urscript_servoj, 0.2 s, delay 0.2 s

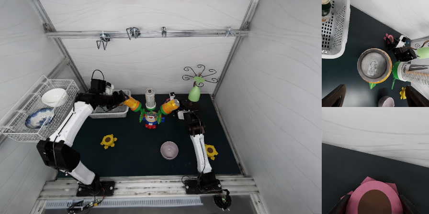R joints 11 149 101 27 -5 -1, 664 -157 22, 89 26 -37, 28 -96 0, 66. L joints -12 94 97 -49 20 -34, 422 169 289, 57 -46 -68, 6 -80 59, 88. Camera -135 -60 882, 65 -1 -76, -2 -100 0
servoj([0.1900, 2.6088, 1.7676, 0.4661, -0.0826, -0.0230]) # right
rq_move(65) # right
servoj([-0.2010, 1.6431, 1.6978, -0.8638, 0.3536, -0.5890]) # left
rq_move(3) # left

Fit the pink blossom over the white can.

servoj([0.1432, 2.3243, 1.3132, 0.6661, -0.1007, -0.0286]) # right
rq_move(181) # right
servoj([-0.2776, 1.4864, 1.5720, -0.7885, 0.2827, -0.1760]) # left
rq_move(1) # left
